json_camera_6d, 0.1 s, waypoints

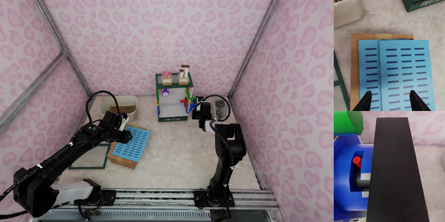R 206 -6 1028, -8 -33 94, 100 -3 8, 25. L -226 140 818, 24 22 94, 95 16 -28, 56. Camera 880, 0 -64 -77
{"right": {"position": [0.206, -0.006, 1.028], "rotation": [-0.004, -0.944, -0.329, 0.996, -0.031, 0.079], "gripper": 0.025}, "left": {"position": [-0.226, 0.140, 0.818], "rotation": [0.211, -0.962, 0.173, 0.947, 0.158, -0.280], "gripper": 0.056}}

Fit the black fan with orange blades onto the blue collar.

{"right": {"position": [0.208, -0.009, 1.022], "rotation": [-0.006, -0.969, -0.246, 0.997, -0.026, 0.076], "gripper": 0.000}, "left": {"position": [-0.226, 0.140, 0.818], "rotation": [0.217, -0.960, 0.176, 0.945, 0.161, -0.286], "gripper": 0.056}}
